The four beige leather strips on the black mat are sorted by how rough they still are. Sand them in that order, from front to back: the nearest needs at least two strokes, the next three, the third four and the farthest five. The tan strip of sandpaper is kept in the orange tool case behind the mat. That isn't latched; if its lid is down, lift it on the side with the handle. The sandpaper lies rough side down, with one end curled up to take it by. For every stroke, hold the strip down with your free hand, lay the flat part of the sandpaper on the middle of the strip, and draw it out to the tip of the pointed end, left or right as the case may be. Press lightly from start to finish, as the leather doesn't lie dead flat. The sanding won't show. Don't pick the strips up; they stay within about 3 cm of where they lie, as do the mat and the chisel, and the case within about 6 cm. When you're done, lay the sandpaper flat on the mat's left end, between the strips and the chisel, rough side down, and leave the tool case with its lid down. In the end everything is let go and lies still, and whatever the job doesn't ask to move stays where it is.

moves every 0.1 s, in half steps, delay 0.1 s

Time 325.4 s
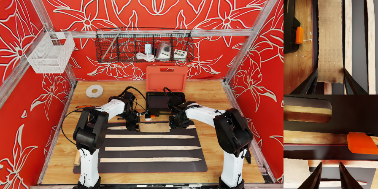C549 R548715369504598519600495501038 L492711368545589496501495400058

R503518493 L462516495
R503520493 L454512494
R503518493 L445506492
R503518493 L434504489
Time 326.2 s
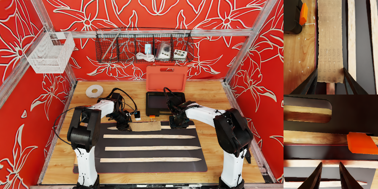C549 R548715369504598519600496501038 L479714369550586497502495400058

R503520493 L422502478499502506490
R503520493 L424502477499504506490
R503520493 L425502478500504507490
R503520493 L428502479500504507490
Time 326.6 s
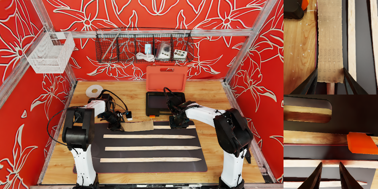C549 R548715369504598519600496501038 L468714369551586498503496400058

R503520493 L430502478498504508490
R503518493 L432502478498506508490
R503518493 L432504478496506509490
R503518493 L432504481496506509490
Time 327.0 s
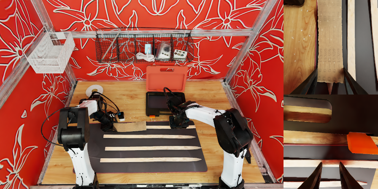C549 R548715369504598519600496501038 L457714368550586499503497400058

R503518493 L431504484496504509490
R503518493 L430506487496504509490
R503518493 L431506484495504510490
R503518493 L433506483495506510490
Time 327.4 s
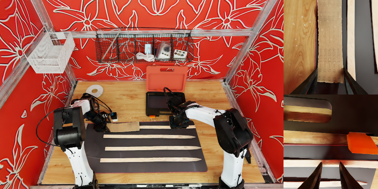C549 R548715369504598519600496501038 L447714368549587500503498400058

R503520493 L433506483494506509490
R503518493 L432506481494506509490
R503518493 L431508480494504509490
R503520493 L432508478492504510490
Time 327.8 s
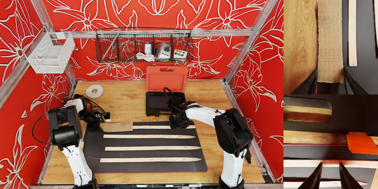C549 R548715369504598519600496501038 L437715369547588501503499400058

R503520493 L431508477491504508490
R503518493 L431508480491506508490
R503518493 L439504477490506506490
R503520493 L447498476490506506490
